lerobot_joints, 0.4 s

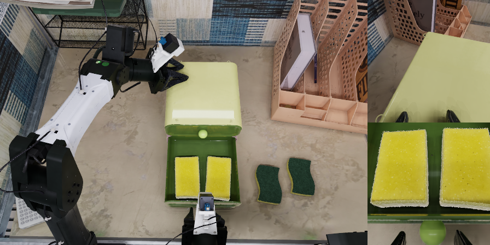R joints 95 102 67 -59 51 98, 108 3 116, 77 3 -64, 0 -100 -4, 49. L joints -14 111 95 -28 51 36, 454 61 239, 26 -86 -43, -96 -29 2, 35. Camera 10 40 858, 43 2 -90, 2 -100 -1
{"right_j1.pos": 95.1, "right_j2.pos": 102.4, "right_j3.pos": 67.3, "right_j4.pos": -58.9, "right_j5.pos": 50.8, "right_j6.pos": 97.7, "right_grip.pos": 52, "left_j1.pos": -13.7, "left_j2.pos": 110.8, "left_j3.pos": 95.3, "left_j4.pos": -27.5, "left_j5.pos": 50.5, "left_j6.pos": 36.0, "left_grip.pos": 38}

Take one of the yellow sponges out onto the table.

{"right_j1.pos": 93.6, "right_j2.pos": 98.3, "right_j3.pos": 83.2, "right_j4.pos": -77.7, "right_j5.pos": 41.7, "right_j6.pos": 93.9, "right_grip.pos": 75, "left_j1.pos": -13.6, "left_j2.pos": 112.2, "left_j3.pos": 94.2, "left_j4.pos": -30.5, "left_j5.pos": 48.1, "left_j6.pos": 35.7, "left_grip.pos": 38}
